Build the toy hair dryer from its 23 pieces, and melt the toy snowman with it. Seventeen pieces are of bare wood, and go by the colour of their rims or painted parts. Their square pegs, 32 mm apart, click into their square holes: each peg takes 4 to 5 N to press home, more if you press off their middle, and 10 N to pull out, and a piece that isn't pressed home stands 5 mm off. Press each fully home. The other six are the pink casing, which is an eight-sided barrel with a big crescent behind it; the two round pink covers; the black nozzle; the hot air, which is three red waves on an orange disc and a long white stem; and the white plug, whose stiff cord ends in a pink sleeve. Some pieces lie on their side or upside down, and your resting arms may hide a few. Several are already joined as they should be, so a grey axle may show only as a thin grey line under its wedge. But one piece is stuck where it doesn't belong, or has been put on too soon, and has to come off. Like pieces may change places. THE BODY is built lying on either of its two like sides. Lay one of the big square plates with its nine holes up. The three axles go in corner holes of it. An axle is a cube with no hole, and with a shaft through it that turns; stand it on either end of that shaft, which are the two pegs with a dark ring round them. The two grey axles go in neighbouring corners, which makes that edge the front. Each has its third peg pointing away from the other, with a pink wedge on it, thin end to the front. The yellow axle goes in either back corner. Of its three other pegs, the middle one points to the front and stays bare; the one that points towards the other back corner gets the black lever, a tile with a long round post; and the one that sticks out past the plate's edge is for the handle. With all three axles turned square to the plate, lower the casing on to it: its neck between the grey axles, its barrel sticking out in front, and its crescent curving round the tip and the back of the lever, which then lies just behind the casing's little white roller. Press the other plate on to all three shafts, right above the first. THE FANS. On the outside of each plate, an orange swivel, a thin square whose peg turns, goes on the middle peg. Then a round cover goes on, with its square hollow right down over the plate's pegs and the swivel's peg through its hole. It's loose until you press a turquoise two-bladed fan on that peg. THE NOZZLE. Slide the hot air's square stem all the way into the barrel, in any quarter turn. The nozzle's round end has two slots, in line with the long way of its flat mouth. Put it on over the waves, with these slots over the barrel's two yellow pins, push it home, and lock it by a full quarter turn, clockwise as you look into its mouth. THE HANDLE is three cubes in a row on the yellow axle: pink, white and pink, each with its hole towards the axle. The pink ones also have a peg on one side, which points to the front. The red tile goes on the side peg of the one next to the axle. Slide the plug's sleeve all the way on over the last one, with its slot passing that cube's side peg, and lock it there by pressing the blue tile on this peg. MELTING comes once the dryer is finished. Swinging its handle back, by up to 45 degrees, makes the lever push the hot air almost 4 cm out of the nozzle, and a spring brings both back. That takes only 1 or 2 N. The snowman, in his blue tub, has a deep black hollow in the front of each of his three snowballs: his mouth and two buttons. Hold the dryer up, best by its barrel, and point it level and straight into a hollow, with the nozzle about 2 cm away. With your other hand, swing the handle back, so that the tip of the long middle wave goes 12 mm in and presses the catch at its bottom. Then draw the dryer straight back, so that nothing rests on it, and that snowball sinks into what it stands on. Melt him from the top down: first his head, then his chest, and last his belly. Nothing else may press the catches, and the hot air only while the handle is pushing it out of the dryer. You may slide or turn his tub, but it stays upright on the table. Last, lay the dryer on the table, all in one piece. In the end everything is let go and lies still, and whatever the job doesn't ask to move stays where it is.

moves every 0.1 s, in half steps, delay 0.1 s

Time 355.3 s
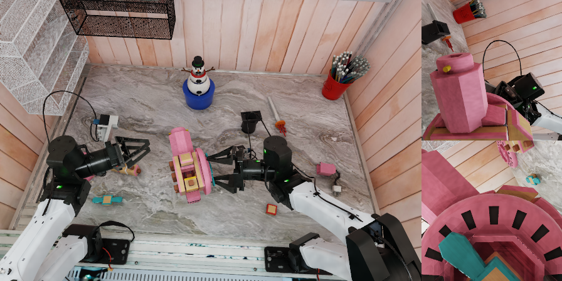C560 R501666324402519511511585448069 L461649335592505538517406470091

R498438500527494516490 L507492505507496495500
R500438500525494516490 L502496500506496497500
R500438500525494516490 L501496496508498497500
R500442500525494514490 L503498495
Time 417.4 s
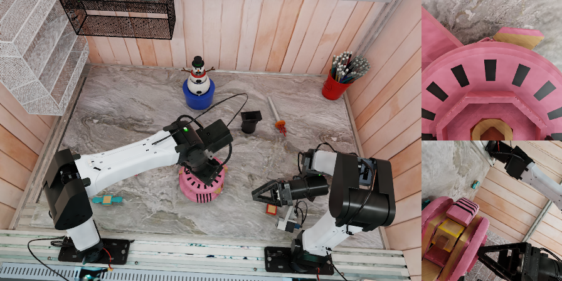C560 R533679308402518489489413453039 L497681330514598515578499437069

hold
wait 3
L500500502
L498500502
L498500502500500500514
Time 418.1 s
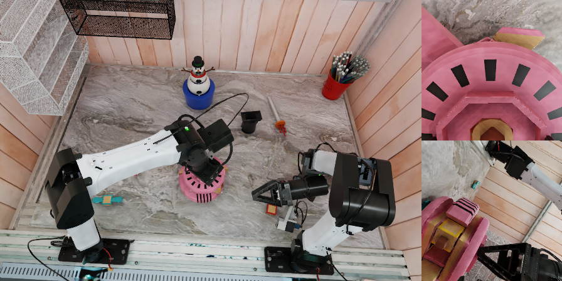C560 R533679308402518489489413453039 L497681330513598515578499437069

L498500502500500500514
L498500500500500500511
hold
L498496500
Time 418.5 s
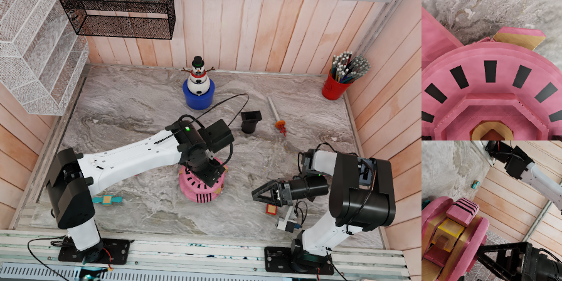C560 R533679308402518489489413453039 L497681330513598515578500437082

L498496500
L498488500502500498500
L498480500503500495500
L496462501507500491500
L496444499509500484500
L496436499509500484500
L494438499509500484500
L493448495505500491500
L490454492500500500500
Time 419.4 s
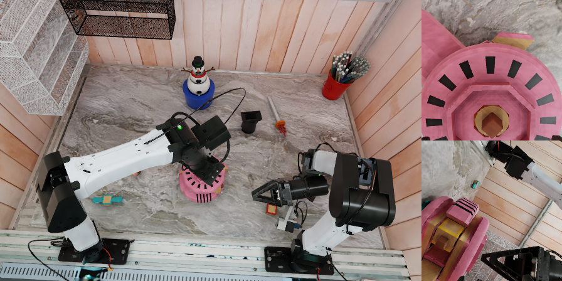C560 R533679308402518489489413453039 L497675330518597518577497437082

L479450485495502507500
L468450479492504514500
L439478474492512514500
L414506472492520514500
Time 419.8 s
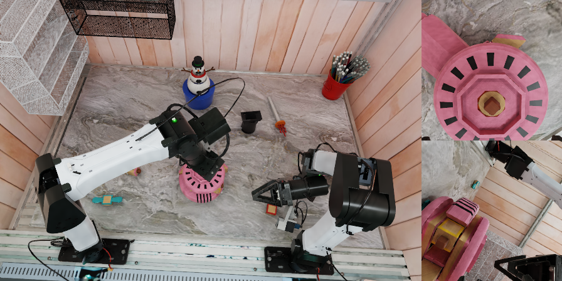C560 R533679308402518489489413453039 L495667329518597518576498435082

L383524470494530511484
L369516472496536503484
L370510474500544498491
L380512474501548494500
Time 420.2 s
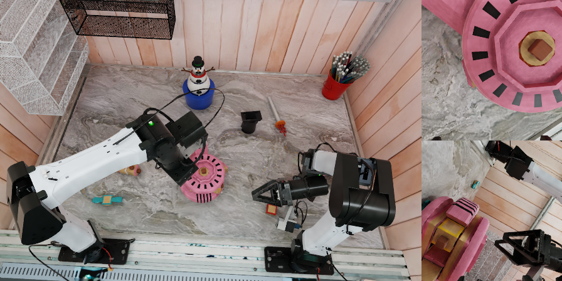C560 R533679308402518489489413453039 L474671326512598513568502427067

L386520473501552494500
L388526473501554494500
L387526471501556494500
L389526470501556494500
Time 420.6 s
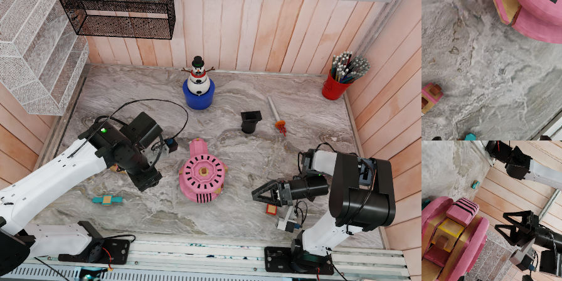C560 R533679308402518489489413453039 L455675324514598511555501417067

L391526466499560496500
L390528462497562496500
L389530456495564497500
L391532454495566495500
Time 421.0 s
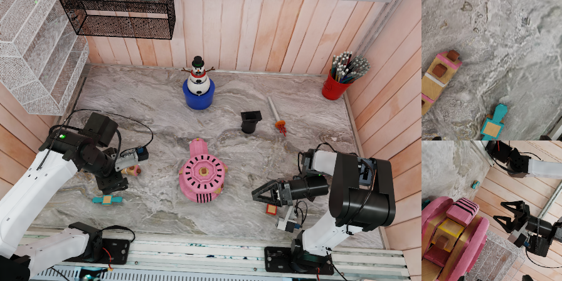C560 R533679308402518489489413453039 L434679323515598510539503408067

L405530454497564494500
L419526455497564492500
L453528463498556490500
L478532469496546490500
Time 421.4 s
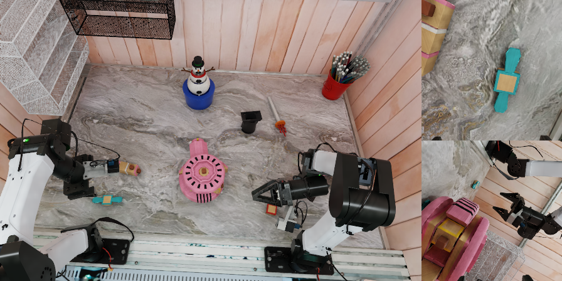C560 R533679308402518489489413453039 L414683319515599506520502402067

L506534475498532488500
L516532485500520490500
L519522491500510490500
L517512493500506490500
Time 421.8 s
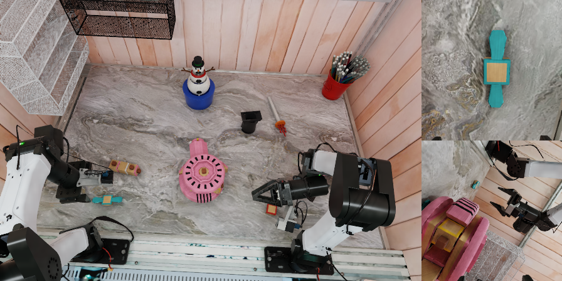C560 R533679308402518489489413453039 L412688317516599501505500400067

L517504493500504490500
L519504491498502490500
L518504489498500490500
L518504489498500490500
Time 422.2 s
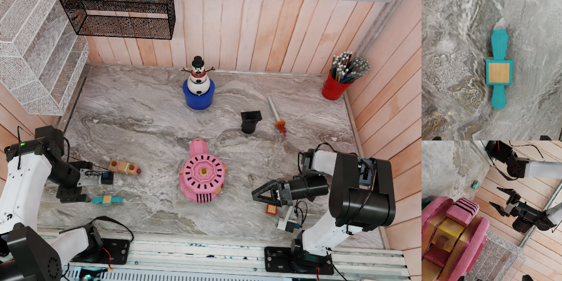C560 R533679308402518489489413453039 L411688318515599502503502400067

L518504489498500490500
L520504486498500490500
L520504486498500490500
L518504487498500488500
L518504487498500490500
L520502486498500490500
L520502486498500490500
L518504487498500490500
L518502487498500490500
L524524486498500488500
L528546487498502488500
L532564486498502488500
L531566493500502490500
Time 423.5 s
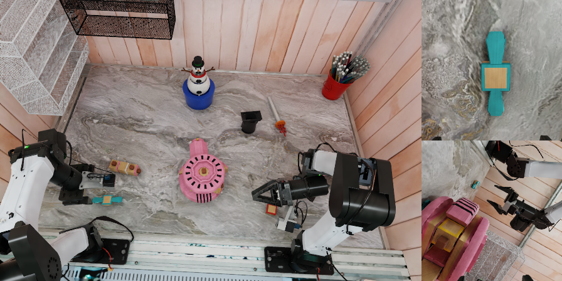C560 R533679308402518489489413453039 L413694316516599500502500400067

L530562499502498489500
L529558503502496489500
L527554505502496489500
L527554503503496491500
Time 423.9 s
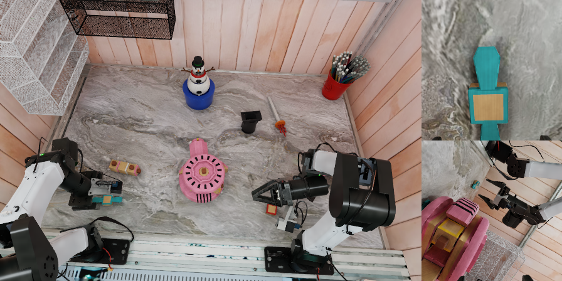C560 R533679308402518489489413453039 L415703315517599499501499400067

L525536502505496491500
L520520501505496491500
L516506501503496491500
L517502495500496490500
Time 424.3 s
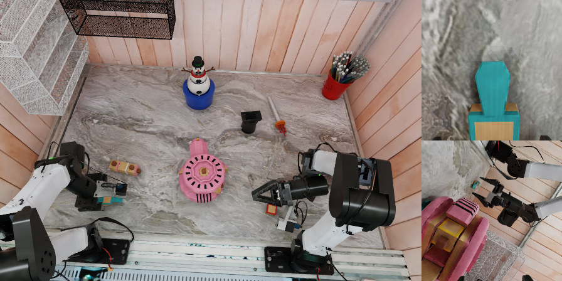C560 R533679308402518489489413453039 L416708317516599501501501400067

L518502489498496490500
L518502487496496489500
L518502487496498489500
L518502487496498489500
L520502486496498490500
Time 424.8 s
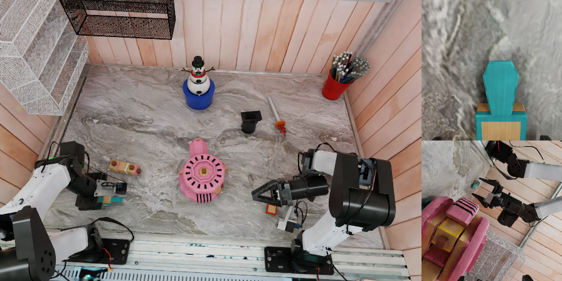C560 R533679308402518489489413453039 L416708317516599502501502400067

L520502486498498490500
L518502487498498490500
L518502487498498490500
L518502487496498490500
L518502487496498490500
L518502485496498490500
L526502477495496485500
L534502472494496479500
L534502472495496481500
L530500474495496483500
L516500485496498490500
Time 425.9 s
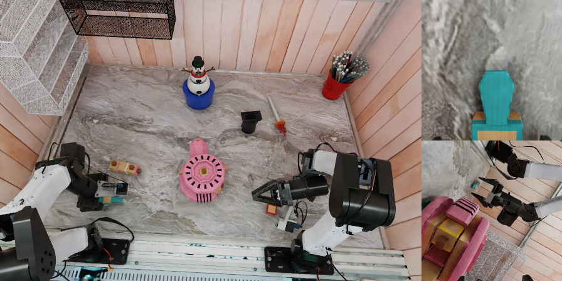C560 R533679308402518489489413453039 L417708317519598502502502400067

L505500491497498496500
L505500491
L505500491
L505500491
L507498491
L507498493
L507498493
L507498493
L507498493
L507498493
L507498493
L507498493
L505498493
L505498493
L505500495
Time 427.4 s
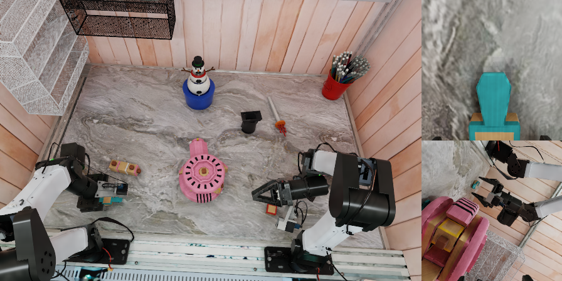C560 R533679308402518489489413453039 L417708316520598501502501400067

L505500495
L504500497
L504500497
L506500497
L506500497
L504500497
L506500497
L504500497
L504500497
L506500497500500498460
L504500497500500498460
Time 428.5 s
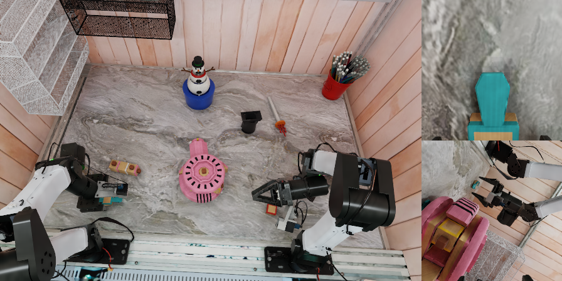C560 R533679308402518489489413453039 L417708316520598501502501400057

L504500497500498498472
L504500497500500498489
L506500497500500498490
L504500497500500498490
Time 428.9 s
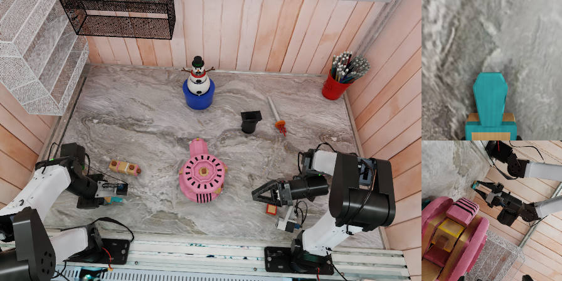C560 R533679308402518489489413453039 L417708316520598502502501400030

L504500497
L504500497
L504500497
L504500497
L504500497
L504500497
L503500495
L503500495
L502502498
L502502498
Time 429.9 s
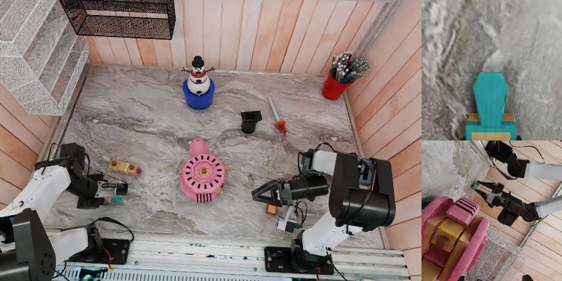C560 R533679308402518489489413453039 L418708316520598502502501400030

L502502498
L502502498
L502502498
L502492498
L502482498
L502456498
L503430504500496500490
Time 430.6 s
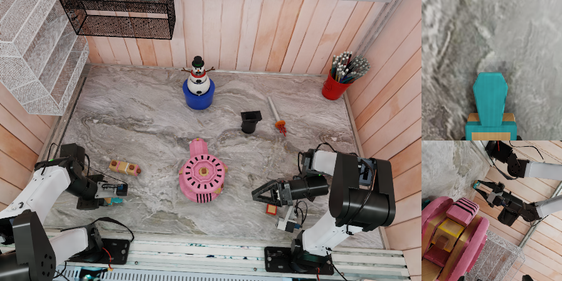C560 R533679308402518489489413453039 L418706315521598501502500400030

L519422507500486500490
L536426500498476498490
L564442495493456497490
L581448498493438495490
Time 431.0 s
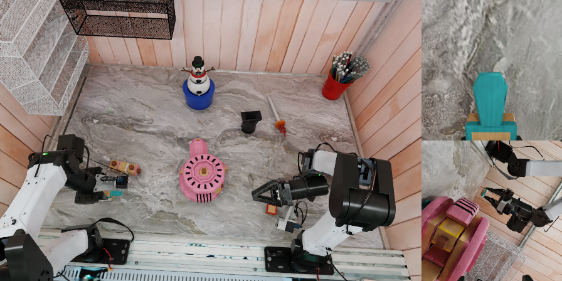C560 R533679308402518489489413453039 L422696317520598505507503400030

L590450507493424497490
L590450517495412497490
L588450525498404500490
L587450532500398502490
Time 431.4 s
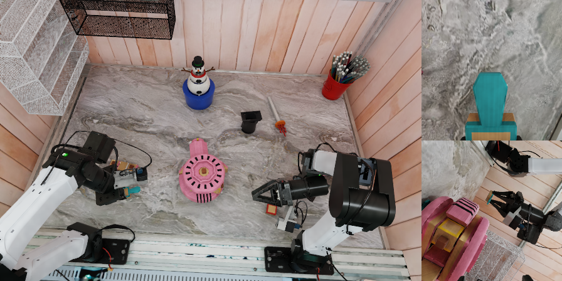C560 R533679308402518489489413453039 L438688315522597505530498405030

L588452538502398502490
L586452542504396501490
L589450545506398501490
L591448545508400501490
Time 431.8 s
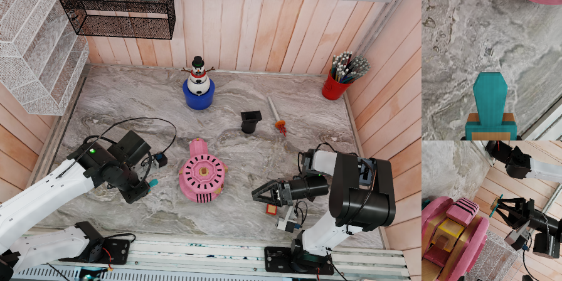C560 R533679308402518489489413453039 L456681316516598509568495427030

L593448543511402502490
L590450539511402502490
L588450538511404502490
L586452538509406503490
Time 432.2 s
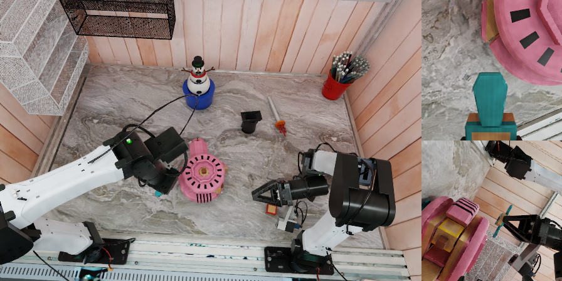C560 R533679308402518489489413453039 L474673318511598514592496460030

L577456535509412505490
L571460532509418505490
L545480525509434507490
L524496520510450508490
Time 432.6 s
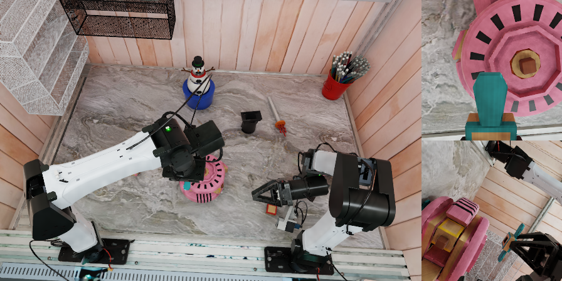C560 R533679308402518489489413453039 L489666321506599516600495496030

L501512518510468508490
L498518521510480508490
L498514521511488506490
L499512520511494506490
